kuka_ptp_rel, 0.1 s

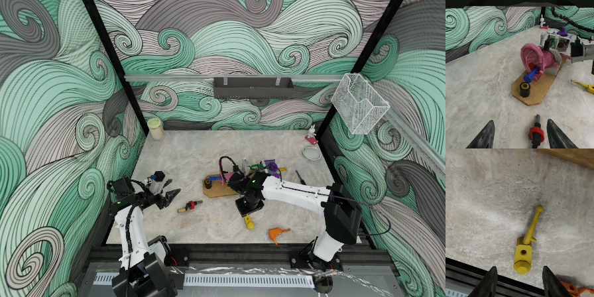R joints 55 100 73 -60 -1 31, 176 -34 78, 1 6 -100, 42 -90 -4, 48. L joints 34 52 36 -47 66 60, 230 273 193, 66 -66 -36, -71 -71 1, 59. Camera -132 66 861, 65 1 -76, 1 -100 0

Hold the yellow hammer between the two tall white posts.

R: PTP_REL {A1 -0.17, A2 0.96, A3 0.86, A4 -0.37, A5 -0.56, A6 0.20}
R: GRIP(48.8)
L: PTP_REL {A1 0.18, A2 -0.12, A3 -0.53, A4 0.42, A5 0.18, A6 -0.20}
L: GRIP(59.9)
